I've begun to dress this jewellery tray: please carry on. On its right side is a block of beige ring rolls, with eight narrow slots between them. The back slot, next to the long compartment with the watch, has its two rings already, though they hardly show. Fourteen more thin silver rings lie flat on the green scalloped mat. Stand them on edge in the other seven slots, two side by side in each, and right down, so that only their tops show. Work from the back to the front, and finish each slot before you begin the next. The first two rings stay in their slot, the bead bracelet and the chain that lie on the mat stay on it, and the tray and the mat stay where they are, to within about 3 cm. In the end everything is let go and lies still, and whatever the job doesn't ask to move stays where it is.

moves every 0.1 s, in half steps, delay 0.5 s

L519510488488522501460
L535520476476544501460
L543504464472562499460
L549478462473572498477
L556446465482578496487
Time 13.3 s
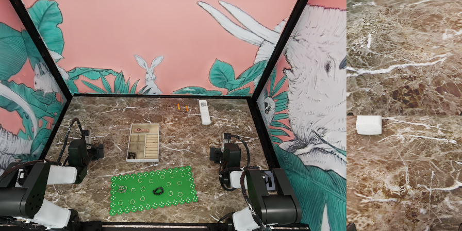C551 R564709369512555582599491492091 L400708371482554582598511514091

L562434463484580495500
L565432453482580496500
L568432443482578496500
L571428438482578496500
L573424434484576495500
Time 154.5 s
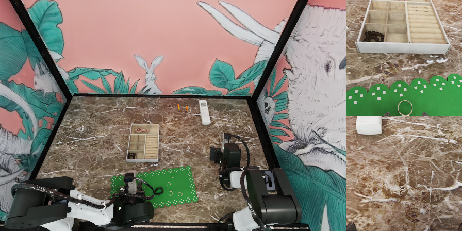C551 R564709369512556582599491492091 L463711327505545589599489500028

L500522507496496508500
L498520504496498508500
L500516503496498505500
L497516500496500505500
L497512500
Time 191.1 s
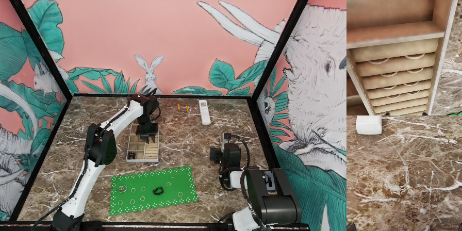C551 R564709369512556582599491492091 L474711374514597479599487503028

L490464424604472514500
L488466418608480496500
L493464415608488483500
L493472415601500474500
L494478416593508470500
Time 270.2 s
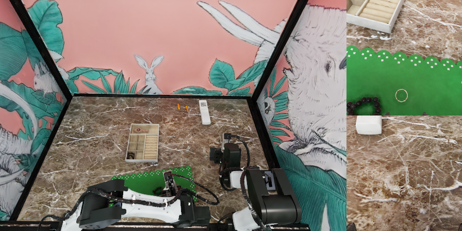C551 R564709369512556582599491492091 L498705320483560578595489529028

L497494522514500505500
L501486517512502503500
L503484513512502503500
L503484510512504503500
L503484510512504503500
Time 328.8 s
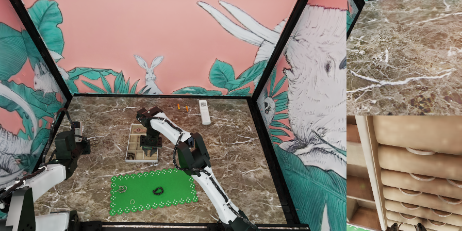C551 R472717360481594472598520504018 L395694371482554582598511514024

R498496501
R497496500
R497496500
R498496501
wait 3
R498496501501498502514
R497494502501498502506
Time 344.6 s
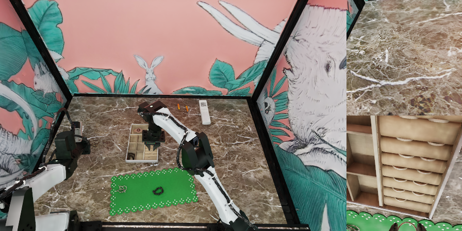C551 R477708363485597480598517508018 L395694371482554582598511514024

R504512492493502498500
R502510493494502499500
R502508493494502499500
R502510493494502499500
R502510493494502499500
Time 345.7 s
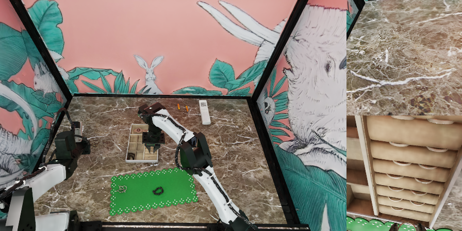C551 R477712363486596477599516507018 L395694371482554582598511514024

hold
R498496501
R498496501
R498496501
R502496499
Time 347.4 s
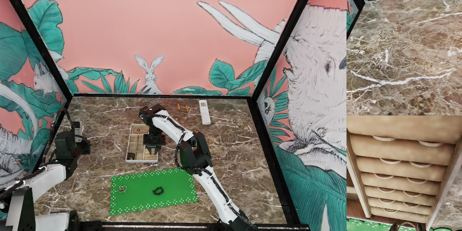C551 R478713361487596473599514505018 L395694371482554582598511514024

R502524496
R505528496496500495500
R505528496496500495500
R503526498
R502522499
R503520500
R503516500
R501516502
R503516500
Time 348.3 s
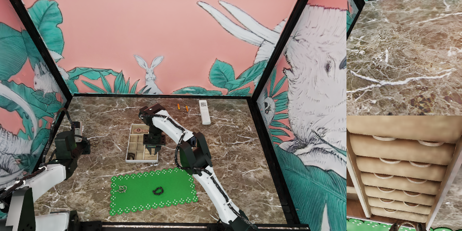C551 R478714361488595472599514505018 L395694371482554582598511514024

R503514500
R503508500
hold
hold
hold
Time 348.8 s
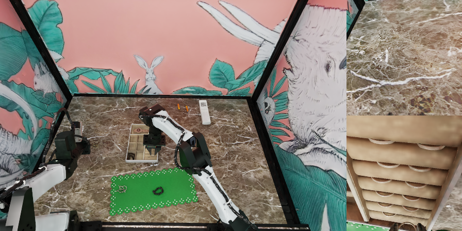C551 R478715361489595472599513505018 L395694371482554582598511514024

R503500498
R505498494496500498500
R505498494
R505498494
R502500493
R504502495
R504502495
R504502495
R504502495
R504500495
R504500495
R502502496
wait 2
R499496498
R499496498
R500496500
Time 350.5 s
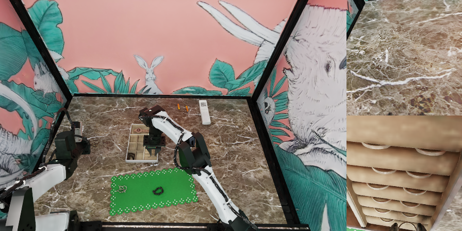C551 R479717360490595471599512505018 L395694371482554582598511514024

R500496500
R500496500
R499494498501500502514
R498494501501500502506
R500490503
R502488503504500502500
R499478508506500505500
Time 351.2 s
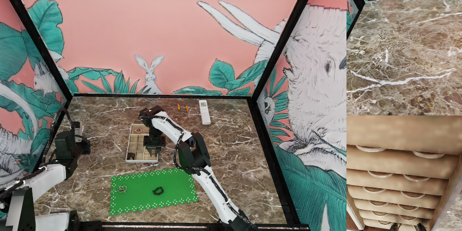C551 R479717360490595470599512504018 L395694371482554582598511514024

R496466511510500507500
R494442515516500511500
R491422517518500514500
R490400520523500517500
R487388523526500521500
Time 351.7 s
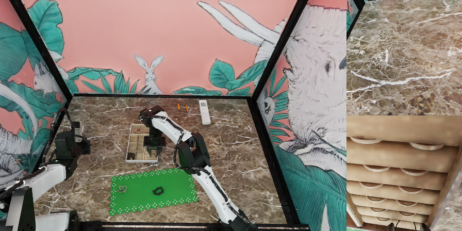C551 R479717359490594469599511504024 L395694371482554582598511514024

R489392521526500521500
R491404517523500517500
R492428516518500514500
R494444515516500511500
R494454515514500509500
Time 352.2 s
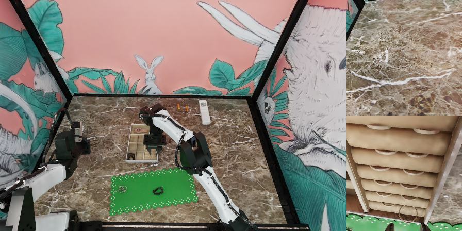C551 R479711360488595472599514504024 L395694371482554582598511514024

R492456516516500511500
R491456517516500511500
R491456517514500512500
R489458516514500512500
R491458517514500512500
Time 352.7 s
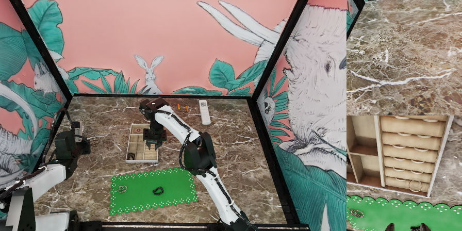C551 R478701360484596477598518505024 L395694371482554582598511514024

R491462514513500510500
R493474513510500507500
R494492509506500505500
R495506506
R498508504
R500506500
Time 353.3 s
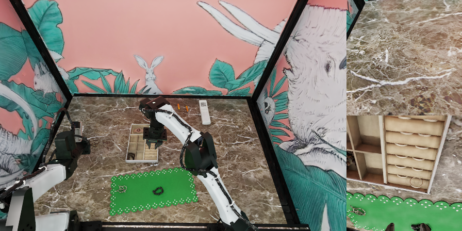C551 R478698361482596480598520506024 L395694371482554582598511514024

R502504499
hold
hold
hold
R507516487494498495483
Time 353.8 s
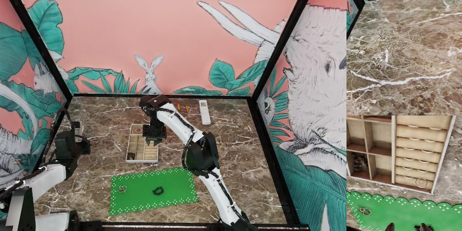C551 R477696362479596484597523506024 L395694371482554582598511514024

R513532475487498490483
R517550457481496485493
R516560445478494481500
R511564449478494481500
R503564458481494485500
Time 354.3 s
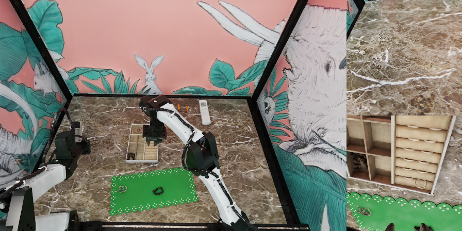C551 R477696362479596484597522506019 L395694371482554582598511514024

R497560472486494488500
R499568478485496487500
R501568484486496488500
R499562486487498490500
R499544488491498492500
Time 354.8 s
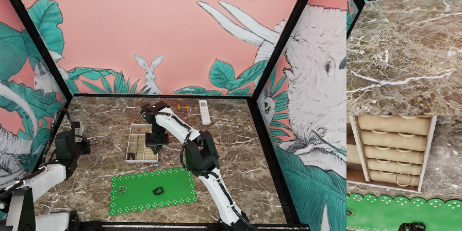C551 R481704356488595473599514505004 L395694371482554582598511514024

R499534488492498493500
R497534487492498493500
R497534487491498492500
R499534486491498492500
R499532486491498492500
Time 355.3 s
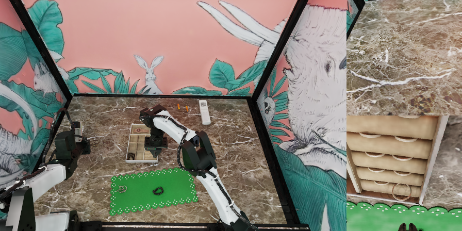C551 R481710355490595470599512506004 L395694371482554582598511514024

R501526484492498493500
R502512489495498496500
R501500494
hold
hold
hold
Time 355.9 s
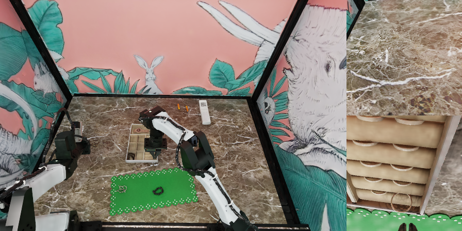C551 R481714354492594468599510506004 L395694371482554582598511514024

hold
hold
R495504506
R490506513502500503500
R489506516
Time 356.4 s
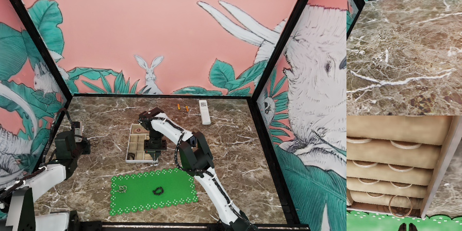C551 R481714353494594466599509507004 L395694371482554582598511514024

R491506514502500503500
R493502513
R496500511502500503500
R498500507
hold
hold
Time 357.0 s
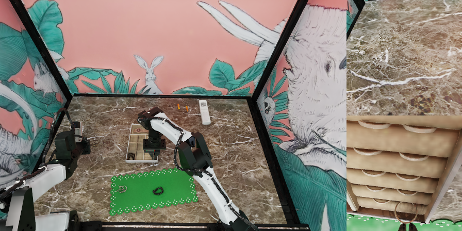C551 R479715355493594467599510507004 L395694371482554582598511514024

hold
R501500504
hold
hold
hold
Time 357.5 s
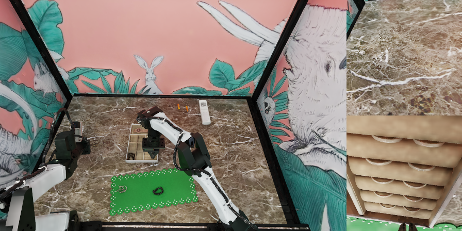C551 R478715356492595468599511507004 L395694371482554582598511514024

R498486501502500503525
R498472501505500504525
R498472511512502503513
R499472521520502500500
R499464536533504497500
R498452550545508496500
R494438555555510493500
R489430558562512493500
R487430553562512493500
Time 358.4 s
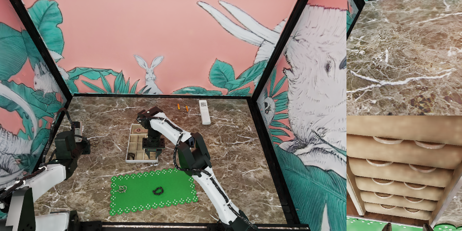C551 R478715356492595469599511507029 L395694371482554582598511514024

R488434547559512495500
R490440540550512497500
R492444536544512499500
R493450528536510501500
R496454521528508501500
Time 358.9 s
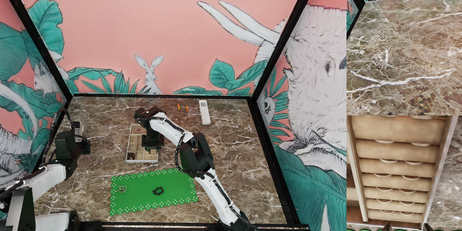C551 R479711362497599490600504507029 L395694371482554582598511514024

R494458515521506504500
R493460510516506505500
R494462509515506506500
R496462508514504505500
R496462508514504505500
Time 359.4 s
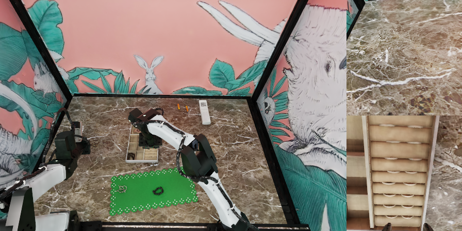C551 R478707366502599511600498505029 L395694371482554582598511514024

R494460509514504505500
R494460509514504505500
R493464508514504505500
R495476506511502504500
R498494504
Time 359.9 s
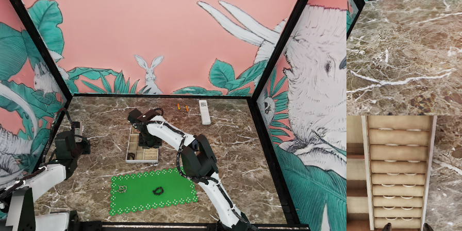C551 R478707366502599513600497504029 L395694371482554582598511514024

R500506503
R501508502
R500508500
R500508500
R502506499
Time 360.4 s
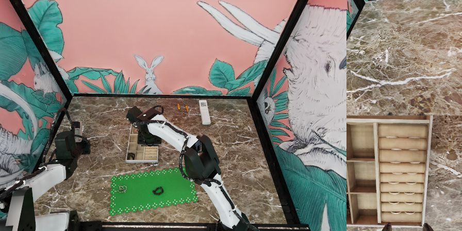C551 R477701367500598519600500502029 L395694371482554582598511514024

R502506499
R502506499
R502506499
R500504500
R500504500
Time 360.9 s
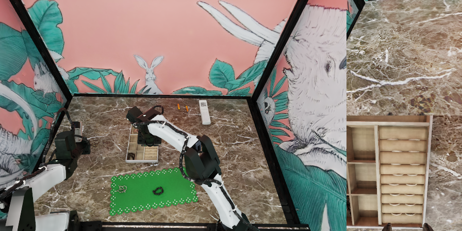C551 R477701367500598520600500502029 L395694371482554582598511514024

hold
hold
hold
hold
hold
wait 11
